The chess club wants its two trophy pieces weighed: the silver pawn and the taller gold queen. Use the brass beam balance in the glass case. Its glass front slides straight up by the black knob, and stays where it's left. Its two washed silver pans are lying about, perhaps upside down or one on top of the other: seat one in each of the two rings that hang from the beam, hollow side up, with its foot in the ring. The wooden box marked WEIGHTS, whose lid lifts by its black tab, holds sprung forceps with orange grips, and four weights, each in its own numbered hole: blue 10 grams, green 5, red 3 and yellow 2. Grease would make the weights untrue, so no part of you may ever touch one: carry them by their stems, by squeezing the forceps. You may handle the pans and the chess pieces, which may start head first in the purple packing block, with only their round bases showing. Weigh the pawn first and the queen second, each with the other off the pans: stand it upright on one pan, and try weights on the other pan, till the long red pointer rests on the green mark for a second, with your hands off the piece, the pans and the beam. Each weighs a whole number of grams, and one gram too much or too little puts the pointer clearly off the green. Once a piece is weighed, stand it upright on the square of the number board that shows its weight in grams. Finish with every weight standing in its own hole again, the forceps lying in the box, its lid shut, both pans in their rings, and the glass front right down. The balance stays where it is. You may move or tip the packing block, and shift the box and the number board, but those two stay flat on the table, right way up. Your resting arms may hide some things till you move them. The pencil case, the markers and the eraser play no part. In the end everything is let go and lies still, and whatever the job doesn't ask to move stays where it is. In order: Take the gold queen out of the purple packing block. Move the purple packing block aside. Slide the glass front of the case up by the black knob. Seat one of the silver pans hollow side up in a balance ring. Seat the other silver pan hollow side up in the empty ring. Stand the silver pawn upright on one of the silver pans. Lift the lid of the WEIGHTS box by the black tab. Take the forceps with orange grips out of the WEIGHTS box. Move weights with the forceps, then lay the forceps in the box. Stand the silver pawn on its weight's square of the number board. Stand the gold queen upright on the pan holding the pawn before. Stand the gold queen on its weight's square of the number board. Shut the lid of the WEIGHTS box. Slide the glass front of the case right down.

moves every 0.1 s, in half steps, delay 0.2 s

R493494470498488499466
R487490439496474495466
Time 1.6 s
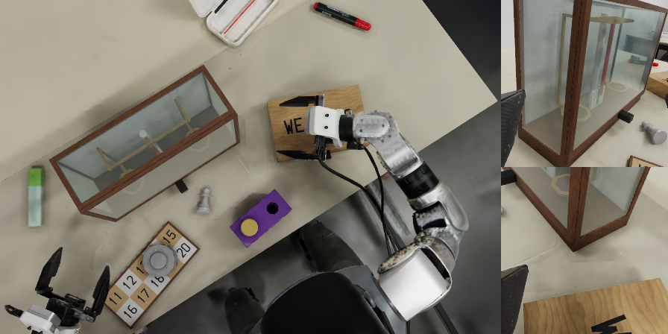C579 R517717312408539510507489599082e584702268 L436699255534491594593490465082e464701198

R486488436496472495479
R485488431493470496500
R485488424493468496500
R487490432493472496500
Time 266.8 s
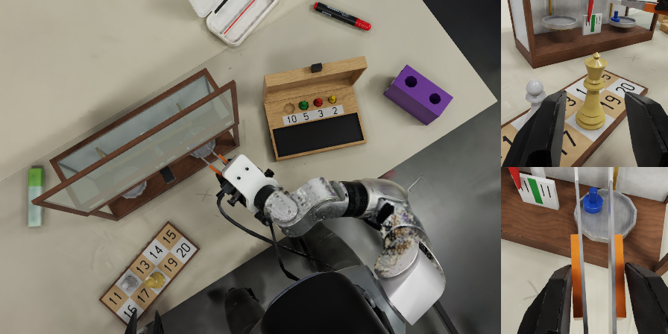C579 R491718294438557554566501575029e561705276 L458718231503509600600497498033e496698169

R494516498
R494516498
R492512497
R492506497
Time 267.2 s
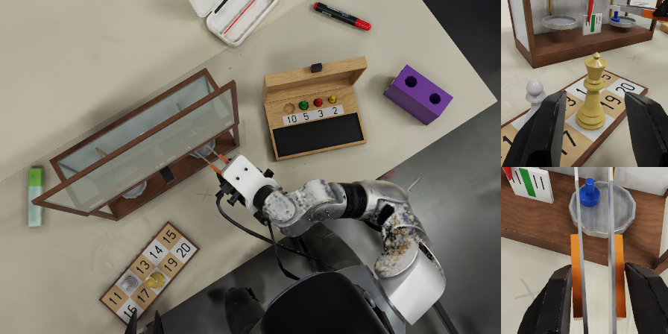C579 R491721295438557554566500575029e562706276 L458718231503509600600497498033e496698169

R494502498
R495500497
R495498497
R495498497
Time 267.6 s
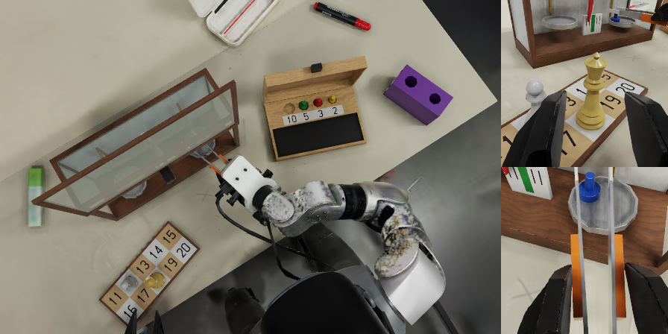C579 R491722295438557555566499575029e562706275 L458718231503509600600497498033e496698169

R498498496
R497498498
R497498498
hold
hold
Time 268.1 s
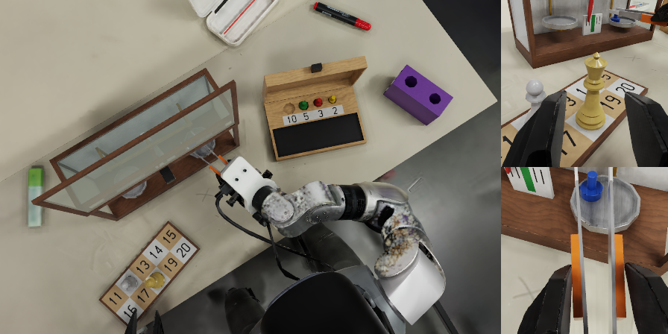C579 R491722294438557554566499575029e562706275 L458718231503509600600497498033e496698169

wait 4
R501506498
R503514499
R503514499
R503510499
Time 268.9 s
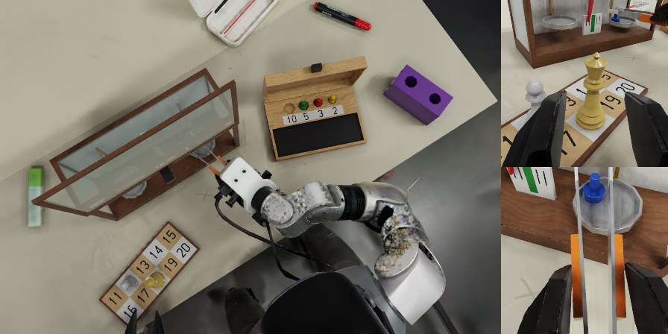C579 R490723294437556554565499576029e562706275 L458718231503509600600497498033e496698169

R503506499
R503506499
R504506500
R504504500
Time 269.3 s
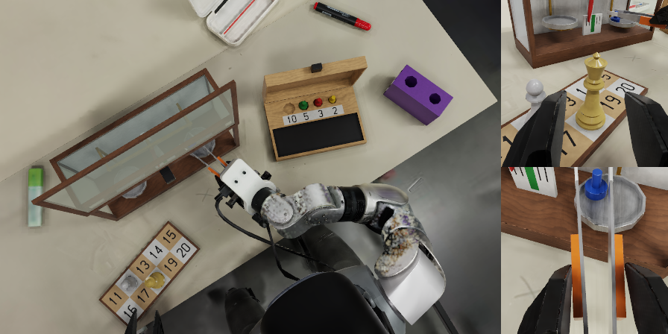C579 R490723294437556554565499576029e562707275 L458718231503509600600497498033e496698169

R503504499500502500471
R502502501500502500471
R500500500500502500479
R500500500500500500479
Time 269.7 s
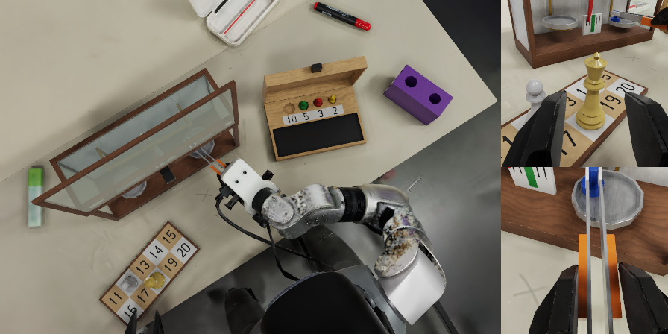C579 R490724294438556555566499575022e562707274 L458718231503509600600497498033e496698169

R500500500500500500479
R501492498
R501482498
R501462498
R500444500501496503490
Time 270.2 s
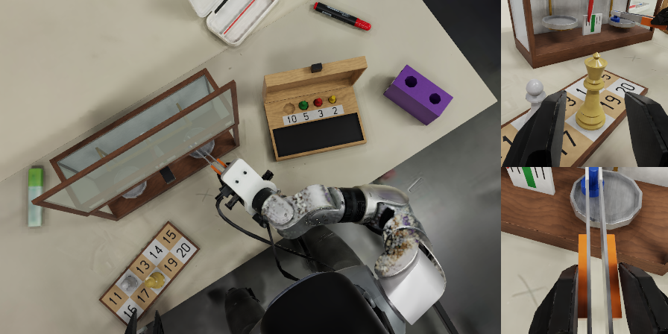C579 R491724294438556555566499575022e562706275 L458718231503509600600497498033e496698169

R515448503503484507490
R531460503505474510490
R552474507510468514490
R555478500511462519490
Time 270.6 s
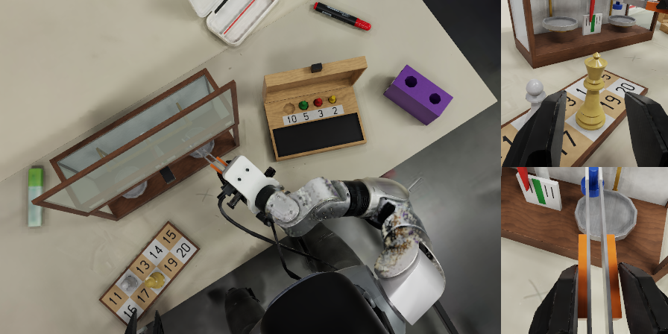C579 R494716295434554552561499579022e567703276 L458718231503509600600497498033e496698169

R562486500513468520490
R561492494515472521490
R547492494514480519490
R541502491513494513490
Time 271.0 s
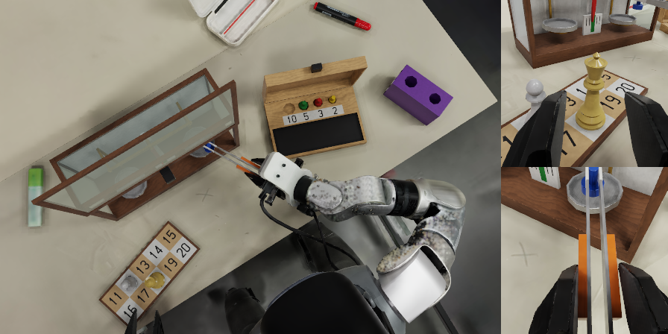C579 R506719293421549538545502589022e585697272 L458718231503509600600497498033e496698169

R542518487509506508490
R547532483506512502490
R551530495503522499490
R558530509499532494490
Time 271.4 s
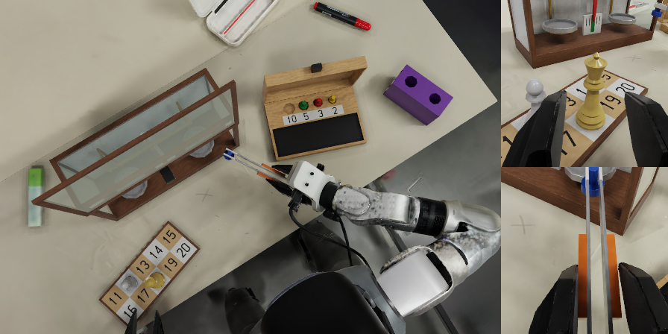C579 R515723290420544541546500589022e595694262 L458718231503509600600497498033e496698169

R562518533495540492490
R559502550495542492490
R554488563493542493490
R549486560489538491490
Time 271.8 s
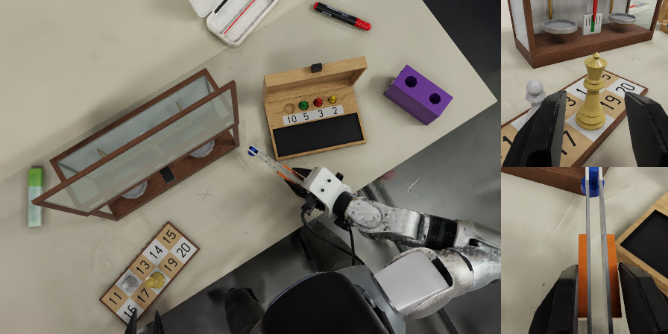C579 R525726295432547556563500578022e598693256 L458718231503509600600497498033e496698169

R536488547491528492490e503482525
R527490539494522494490e501484524
R525492535494520494490
R524492537496520495490
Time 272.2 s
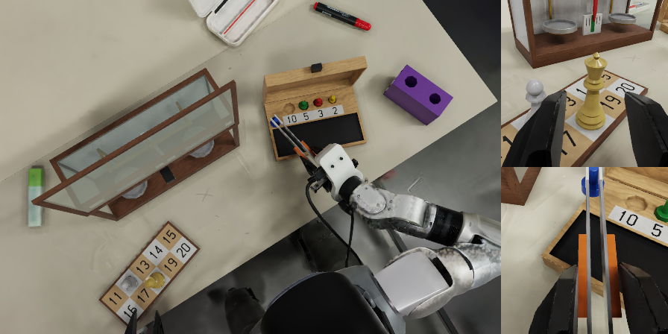C579 R531724303445553565576500565022e599691258 L458718231503509600600497498033e496698169

R523496531496516495490
R519498522496512495490
R515506514498506496490
R509512508
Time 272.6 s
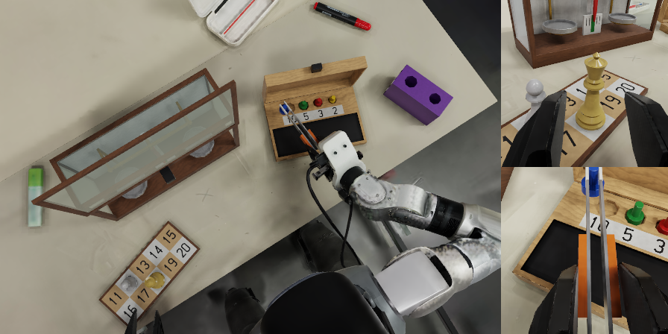C579 R534723308452555568582501557022e598690261 L458718231503509600600497498033e496698169

R507516507
R506518506
R506516506502502497490
R504512505
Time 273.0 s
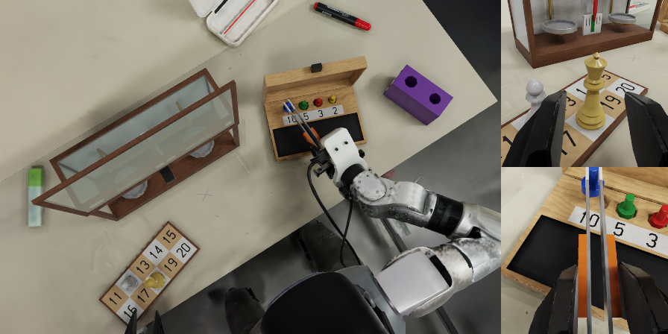C579 R534725309453556568583501556022e598691261 L458718231503509600600497498033e496698169

R504506505
R504502505
R504500505
R502500504
